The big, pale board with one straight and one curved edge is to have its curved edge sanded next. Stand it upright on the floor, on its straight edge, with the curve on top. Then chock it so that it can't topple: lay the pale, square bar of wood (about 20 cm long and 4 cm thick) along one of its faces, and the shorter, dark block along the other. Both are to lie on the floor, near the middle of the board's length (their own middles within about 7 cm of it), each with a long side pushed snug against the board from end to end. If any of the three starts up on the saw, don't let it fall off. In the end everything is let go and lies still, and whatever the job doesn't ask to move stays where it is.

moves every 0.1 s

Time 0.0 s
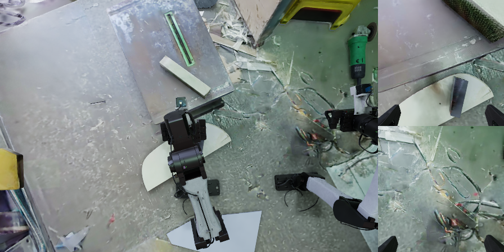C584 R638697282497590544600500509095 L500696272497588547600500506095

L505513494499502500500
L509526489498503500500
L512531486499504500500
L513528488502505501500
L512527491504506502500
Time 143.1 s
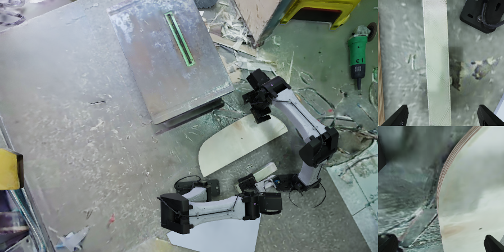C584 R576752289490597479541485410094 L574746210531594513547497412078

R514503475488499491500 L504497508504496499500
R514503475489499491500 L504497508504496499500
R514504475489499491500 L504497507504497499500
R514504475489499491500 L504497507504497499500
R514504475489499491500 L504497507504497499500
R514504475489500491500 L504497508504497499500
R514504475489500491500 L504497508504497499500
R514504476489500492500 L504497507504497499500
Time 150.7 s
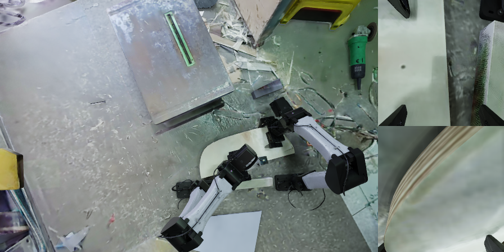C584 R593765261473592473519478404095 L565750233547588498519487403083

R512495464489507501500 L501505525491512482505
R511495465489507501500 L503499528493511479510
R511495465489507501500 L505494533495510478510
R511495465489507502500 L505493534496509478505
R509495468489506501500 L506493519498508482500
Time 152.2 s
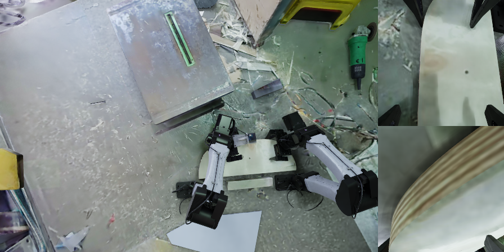C584 R598765248462590476507477403095 L562753251564576486508476403094

R508497465484501497500 L504496491496502495500
R508497466485501497500 L504496491496502495500
R508497467485501497500 L504496491496502495500
R507497470486501498500 L504496491496502495500
R507498473488501498500 L504496492497502495500
R506498476489501498500 L502498493497501497500
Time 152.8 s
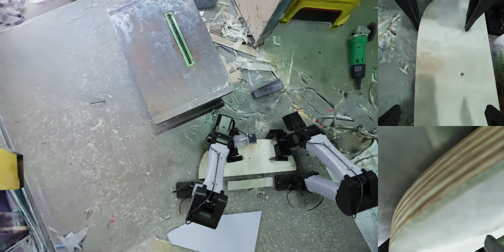C584 R598765248462590476507477403095 L563752250566573484506474404094

R505498478490501499500 L501499495
R506498478490501499500 L500500496
R506498478490501498500 L500501497
R506498478490501498500 L500501497
R506498478490501498500 L500501497
R505498478490501499500 L500501497
R505498478490501499500 L500501497
R505498478490501498500 L500501497
R506498478490501498500 L500501497
R506498478490501499500 L500501497
R505498478490501499500 L499501498
R505498478490501498500 L499502498
R505498478490501498500 L499502498
R505498478490501498500 L499502498
R500500500500500500500 L500500500
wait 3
R501500498498500500500 L498511502501500500500
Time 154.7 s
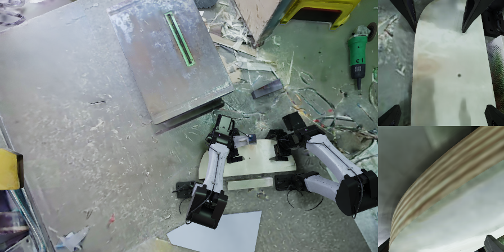C584 R598765248462590476507477403095 L564752249567572483506472404094

R501499496496500499500 L496522502
R501499496495500499500 L493530501502500499500
R501498496495500499500 L493531502503500499500
R501498496495500500500 L496522505505500499500
R501498496496500500500 L500516506505500499500
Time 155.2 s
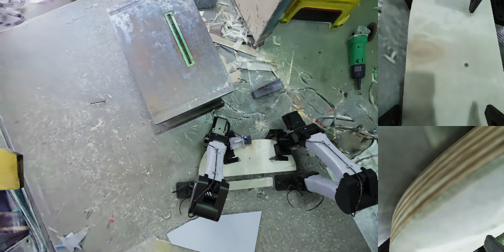C584 R598764248463589474507475403095 L561762247567572481506469405094

R501498496496500500500 L502510507506500498500
R502498497496500500500 L502509506505500499500
R502497497496500500500 L502504503505500499500
R501497497496500500500 L502501500504500499500
R501496494496500500500 L501500493501500499500
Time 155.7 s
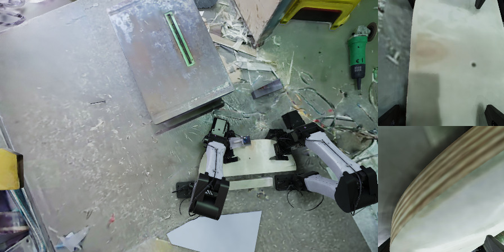C584 R598764248463589473507474404095 L562764248568572484506473404094

R501496491496500500500 L500500488499500500500
R503495483493501499500 L500501481496500501500
R504495474490501499500 L499501476493500501500
R504495470489501499500 L499501475492500502500
R504495469489501499500 L499501474492500502500
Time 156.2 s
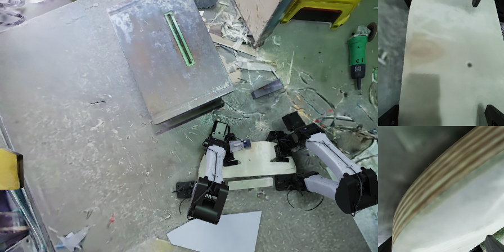C584 R599764245463588471506471405095 L562764244568571483504472404094

R503495471490500498500 L498502474491499502500
R504495471490500498500 L497502474490499502500
R505496472489500498500 L497502475489500502500
R505496473488500498500 L496503475488500503500
R505496473488500498500 L496503475488500503500
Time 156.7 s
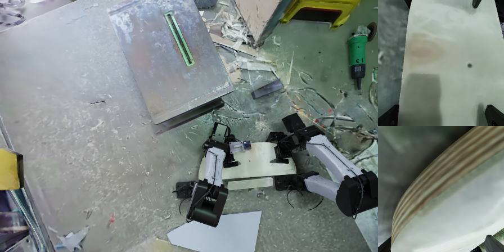C584 R599764245463589472506472404095 L562764243569571484505473404094

R505496474488500498500 L496503476489500503500
R504496479491500499500 L496502480491500503500
R503497482492500499500 L497502483492500502500
R502497485494500499500 L497502485494500502500
R501497488495500500500 L497502488495500502500
R501498491496500500500 L498502490496500502500
R500498493498500500500 L498502493497500502500
R499498496499500500500 L498501495498500502500
R499498496 L498502495
R500498496 L498502495
R500498496 L498501495
R500498496 L498501495
R499498496 L498502495
R500498496 L498501495
R500498496 L498501495
R500498496 L498502495
R500498496 L498502495
R500498496 L498501495
R500498496 L498501495
R500498496 L498502495
R500498496 L498501495
R500498496 L498501495
R499498496 L498502495
R499498497 L498502495
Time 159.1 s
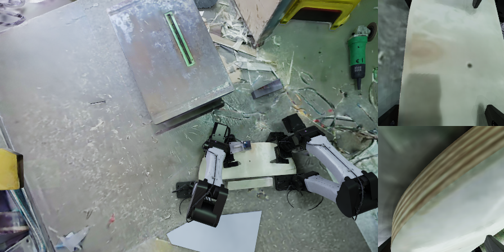C584 R599764245464589473505473404095 L562764243569571484505473404094

R499499497 L498501495
R503498484493499500500 L498501482492500502500
R506498471487499499500 L498501470486501502500
R509495461483499498500 L497499461482501503500
R511491452479499496500 L496497452478502504500
R512489451479498496500 L497494452478502503500
R512487451479496495500 L497492452478502503500
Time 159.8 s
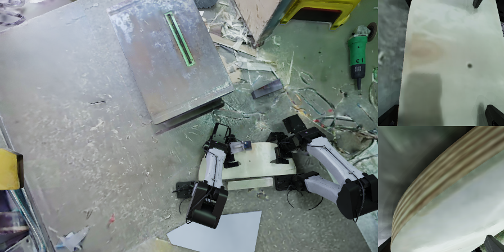C584 R599764245463589475506475403095 L563763243568572485506474404095

R513485451480495495500 L496489451479502504500
R513482451481494495500 L496487450479503504500
R514479450482494495494 L495484449479503505500
R515478449482493494494 L494482447479503506500
R515478448483493494492 L493482445479503508500
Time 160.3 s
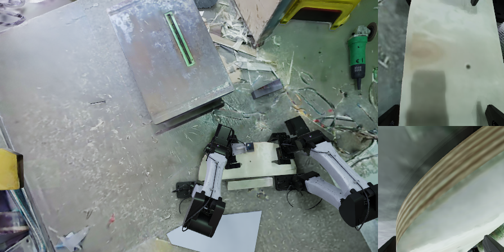C584 R599759245464591481509483402090 L563758243565575488506480402095

R516478446482492494495 L492482443479504509500
R516480446483492494493 L491484441478503509500
R517481445483492494495 L490486441478503509500
R517482445483491494493 L489487440478503510500
R517483445483491493495 L488488440478503511500
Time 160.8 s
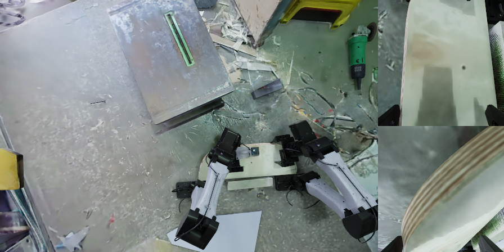C584 R600752245465593490515494401082 L563750241560580494506488401095

R518484446483489492492 L487489441477503511500
R518485447482489492494 L486490442477502512500
R518486448483488492491 L486490444477502512493
R518487449483488492493 L485491445477502513493
R518488451485487492491 L485492447478502513493
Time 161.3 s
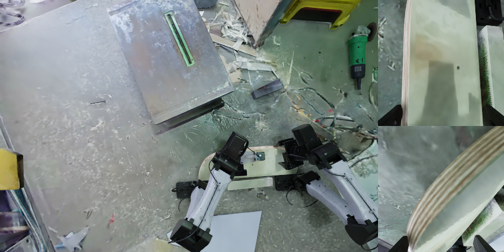C584 R601744242468595494523502403070 L563743238555583495505490401089

R518490452485487492494 L484494448479501513500
R517491454486487492492 L484495450481501513494
R517492456487488492494 L484495452482501513495
R516493458489489491492 L484496454483500514494
R516494460490490492494 L484497456484500514500
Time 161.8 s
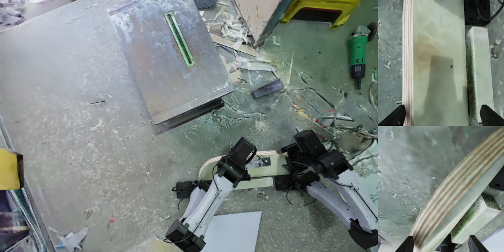C584 R601738238471596498534508406059 L564736233549587494504491401082

R515495462491491492492 L484498458486500514494
R515496465492491492494 L484499461488499514500
R514497467493491492491 L484500463489499513494
R513497470495492493494 L485501466491498513500
R513499473496493493493 L485503470492497513500
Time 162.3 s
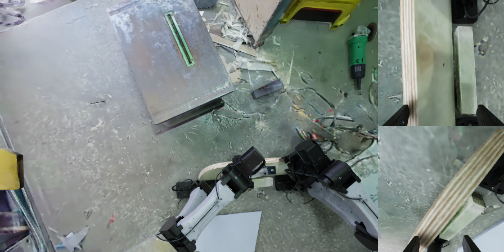C584 R602734232472596501544514411047 L565731226544590493502491400075

R512501477497494493500 L486504473493497513500
R511503482495496493500 L485507479492496512500
R510505486495497493500 L486509484493496511500
R508505489496498494500 L487510487494496510500
R506505490496498495500 L489509487494497509500
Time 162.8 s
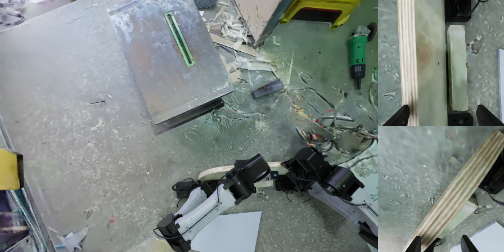C584 R602732229473596503549516414044 L565730222541591493503490401075

R504505491496498496500 L490509488495498508500
R503506492495498496500 L490509489495498507500
R503506493495498497500 L491509490495498506500
R503506493495498497500 L491509490494499506500
R503506493494498497500 L491510490494499506500
R503506493494498497500 L491509490494499506500
R503506493494498497500 L490509490495499506500
R503506493495498497500 L490509490495499506500
R503506493495498497500 L490509490495499506500
R503506493495498497500 L491509490494499506500
R503506493494498497500 L491509490494499506500
R503506493494498497500 L491509490495499506500
R503506493495498497500 L490508490495499506500
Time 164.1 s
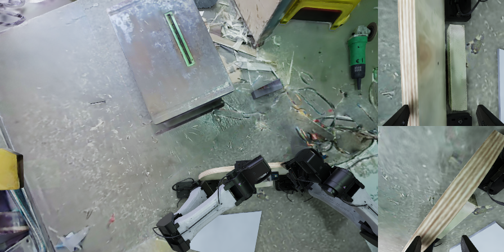C584 R603732229473596503549517414044 L565730222540591493504491400075

R503506493495498497500 L490508490495499505500
R503506493495498497500 L490508490495499505500
R503506493494498497500 L490508490494499506500
R503506493494498497500 L491509490494499506500
R504506491494498496500 L495503494496500504495
R505507490493498496500 L498496498498501501495
R505507490493498496500 L498491500497501501500
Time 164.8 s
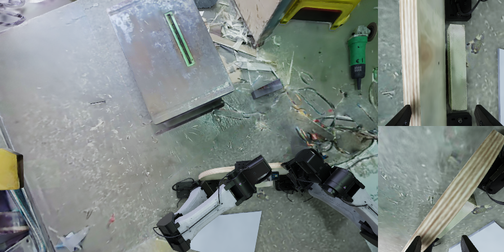C584 R603732228473596503549516415044 L565730222539592493504490401071

R504507491493498496500 L498485502495501502500
R504508491493498496500 L498487506493501503500
R504507491493498496500 L497489511493501503500
R504507491493498496500 L498491517494501502500
R504508491493498496500 L499492519495502502500
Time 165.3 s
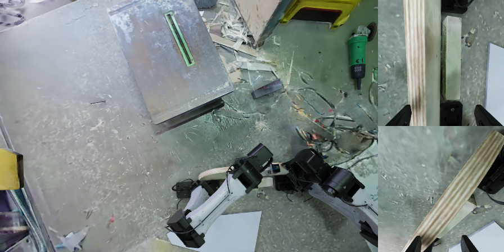C584 R603732228473596503549516415044 L564728224531593479507476403071

R504507491493498496500 L500494520496503501500
R504507491493498496500 L501496521497503501500
R504507491493498496500 L502501516501503499500
R504507491493499496500 L504505511505502498500
R504507491493498496500 L505511505507502497500
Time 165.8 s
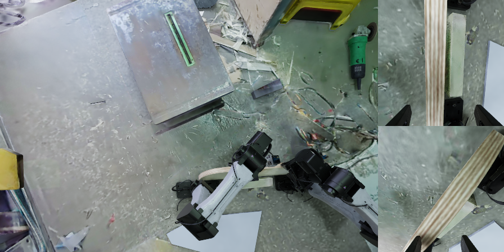C584 R603732228473596503549516415044 L563730228527592472507469405071

R504507491493498496500 L505518503506501497500
R504507491493499496500 L506520503507501496500
R504507491493498496500 L508519505507500496500
R504508491493498496500 L510518506508499495500
R504507491493498496500 L510518506508499495500
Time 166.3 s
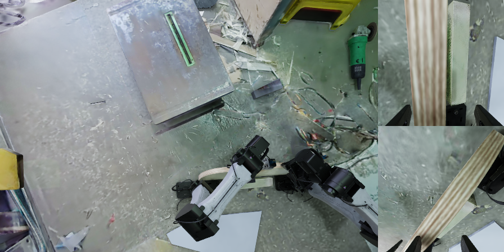C584 R603732228473596503549516415044 L563740225525592470506468405071

R504508491493498496500 L508513507507499496500
R504507491493498496500 L506507509506499497500
R504507491493498496500 L506501511506499497500
R504507491493498496500 L505500510506499497500
R504507491493498496500 L504500509505499498460
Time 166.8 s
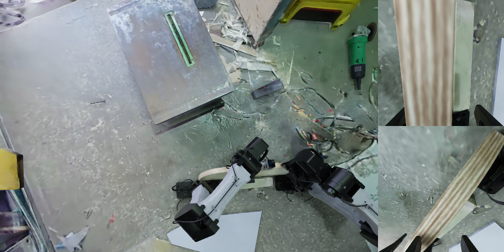C584 R603732228473596503549516415044 L564743224526592471505469405061

R504507491493498496500 L504500509505499498460
R504507491493498496500 L504499509505499498460
R504508492494499496500 L504499508505499498468
R504508494494499496500 L504498505503499497478
R504508494495499496500 L504497504503499497480
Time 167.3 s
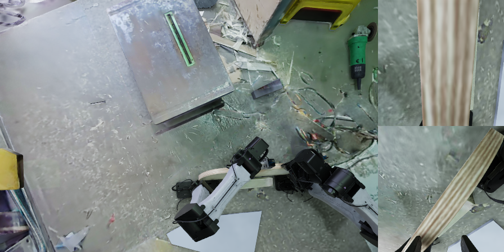C584 R603732228473596501550515414044 L564743226526593473506471404021

R504508494495499496500 L504498504502499497480
R504508494495499496500 L503498504502499497480
R502498499500500500500 L503498504502499497490
R499487503505500505500 L504498504502499497490
R499481502506499507500 L504498503502500497490
R496476504508499509500 L504498503502500497490
R489476510511497510500 L508488505503500494490
R483478515513496511495 L512479507504500491490
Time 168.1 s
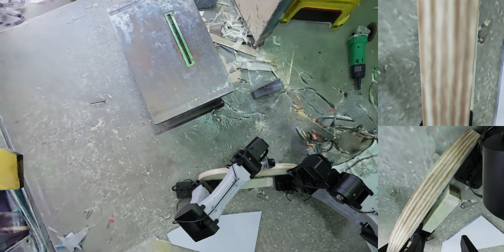C584 R607729222472596499551514415043 L564743226526593473506471404021

R480480517514495510495 L515472508505500488490
R480480519515495510500 L518465510507500486490
R479480520516495510500 L522462517512501484490
R479480521516496510500 L524462523516501483490
R478480521516495510500 L523464529520501484490
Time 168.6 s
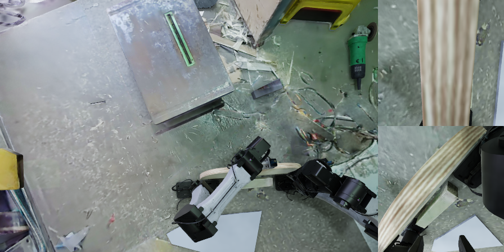C584 R606727220471596499559517421039 L565739227528593476505474404021

R477480521517495510500 L521465533523500486490
R476480520517495511495 L519467538525500487490
R475480520517495512495 L518469541526499487490
R472477518520491512494 L519471542525500488490
R468475516522487513500 L519472543525500488490
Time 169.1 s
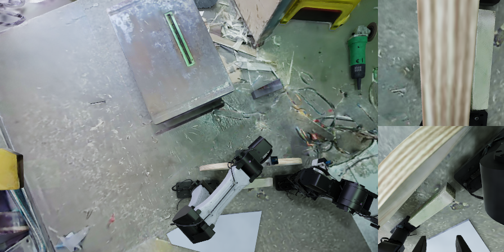C584 R606727218473596503571522434032 L565738233526596490506488401021

R465474514524483513495 L520472544525500487490
R464474514523485514500 L520472546525500487490
R462475512522485514494 L521473542523500486490
R461476510521485513500 L522474536521501486490
R459478507520485512494 L523477530518501486490
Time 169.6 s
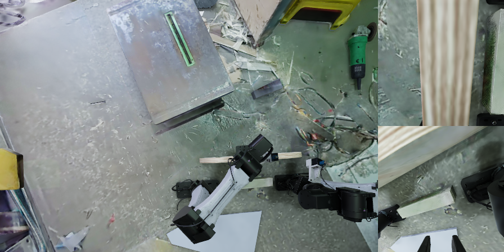C584 R604725216472595512589530465024 L565738240527596500505498400021

R459480505519485512500 L523480525515501486490
R459482502518485511494 L521483523514501486490
R458484500517485511500 L520484522513501487490
R458486497516484510495 L518486521513501488490
R459488495515483509500 L517487521512500489490
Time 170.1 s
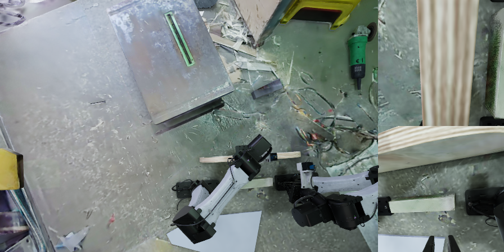C584 R600725215474594523596528496015 L565741240526596500505499400021

R459490493515481508494 L511491518510500493490
R459492492514481507500 L506495515508500496490
R459494490514480506500 L503498513507500498490
R460496489513480506500 L500501511506500499490
R461498487513479505500 L501500511506500499490
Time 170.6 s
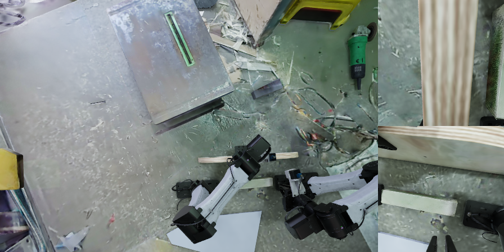C584 R595726212475592531595517526011 L564742239525597500505498400021

R462500487512479505500 L501499512506500499490
R462502486512478504500 L501499512506500499490
R462503485512478503500 L501499512506500499490
R462505484511478503495 L501499512506500499490
R462505484511478503495 L501499512506500499490
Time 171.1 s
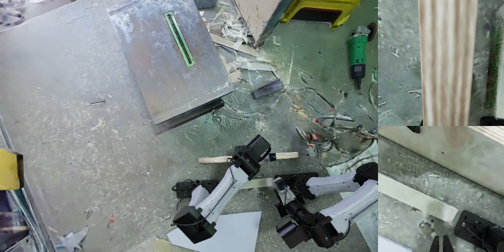C584 R591731209478589540585497553004 L564742239525597500505498400021

R463508484510478502494 L501500511506500499490
R463509483510478501500 L501499511506500499490
R463511482509478500500 L502499510506500499490
R463513481509478500500 L502499510506500499490
R463515481508478499500 L502499510506500499490
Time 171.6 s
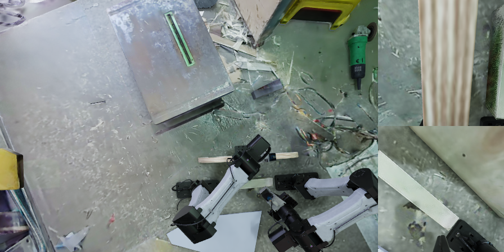C584 R587737206481586547566475571000 L564742239525597500505498400021

R464516481508478498500 L502499510506500499490
R464518481508478498500 L502499510506500499490
R465519481508478498500 L502499510505500499490
R465519481507479498500 L502499510505500499490
R466516482505481500500 L502499510505500499490
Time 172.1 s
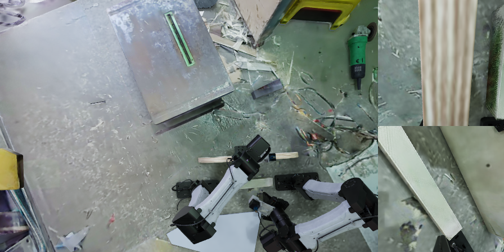C584 R584745203484583554540455580000 L564742239526597500505499400021

R467514483503484501500 L502499510505500499490
R470509485501488505500 L502499510505500499490
R471508485501490506500 L502499510505500499490
R472508485500491506500 L502499510505500499490
R472509486501491505500 L502499510505500499490
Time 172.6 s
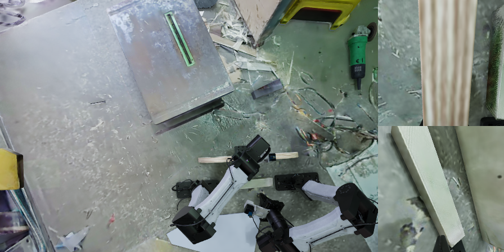C584 R582748201485581557525448581000 L564742239526597500505499400021

R471509486501491505500 L502499510505500499490
R471509485501490505500 L502499510505500499490
R472508485500491507500 L502499510505500499490
R472505486498494508500 L502499510505500500490
R473503487497496510500 L502499510505500500490
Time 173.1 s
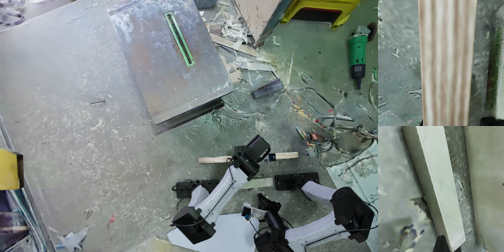C584 R581751200485579559516443581000 L564742239526597500505499400021

R474502488497497510500 L502499510505500500490
R474502488497498511500 L502499510505500500490
R475502489497498511500 L502499510505500500490
R475502488497498511500 L502499510505500500490
R475502488496498510500 L502499510505500499490
R475502488496498510500 L502499510505500499490
R475502488496498510500 L502499510505500499490
R475502488496498511500 L502499509505500500490
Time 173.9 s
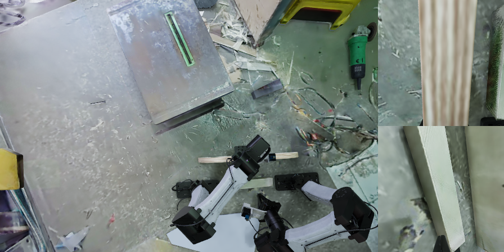C584 R581751200484579559515443581000 L564742239526597500505499400021

R475502488496499511500 L502499509505500500490
R477502489496499510500 L502499510505500499490
R479502490497499509500 L502499510505500499490
R479502490497499509500 L502499509505500499490
R479502490496499509500 L502499510505500500490
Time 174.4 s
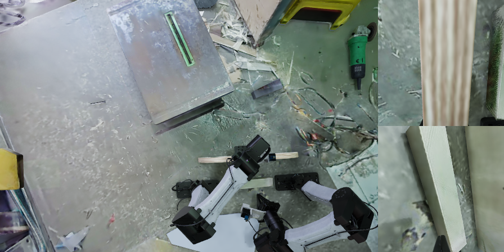C584 R580751199483579559515443581000 L564742239526597500505499400021

R480501490496499509500 L502499509505500500490
R480501490496499509500 L502499510505500499490
R480501490496500509500 L502499510505500499490
R480501490496500509500 L502499509505500499490
R480501490496500509500 L502499509505500500490
R480501490496500509500 L502499509505500500490
R480501490496500509500 L502499510505500499490
R482501491496500508500 L502499510505500499490
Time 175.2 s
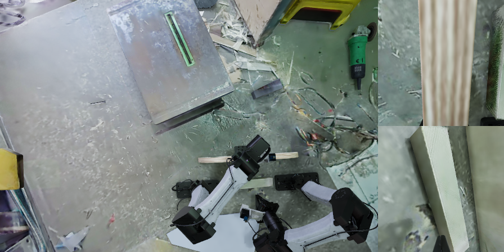C584 R578751198480579558516444581000 L564742239526597500505499400021

R486500492497499506500 L502499509505500500490
R490500495498500504500 L502499509505500500490
R493500497498500503500 L502499510505500499490
R494501497498500503500 L502499510505500499490
R495501497 L502499509505500499490
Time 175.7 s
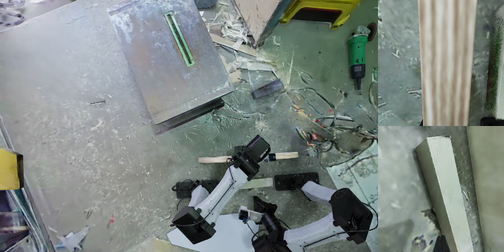C584 R576751197478579557517446582000 L564742239526597500505499400021

R495500497 L502499509505500500490
R496500498 L502499509505500500490
R496500498 L502499510505500499490
R496500498 L502499510504500499490
R496500498 L502499510505500500490
R496500498 L502499509505500500490
R497500498 L502499510505500499490
R497500499 L502499510505500499490
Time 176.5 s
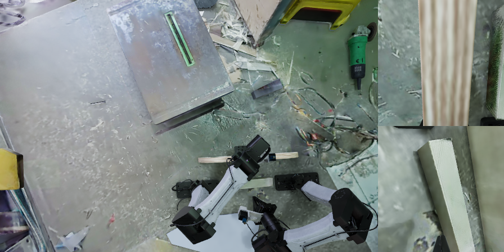C584 R576751197476579556518447583000 L564742239526597500505499400021

L502499510505500499490
L502499509505500500490
L502499509505500500490
L502499510505500499490
R500514500 L502499508505500499490
R500528501 L502500506505500499490
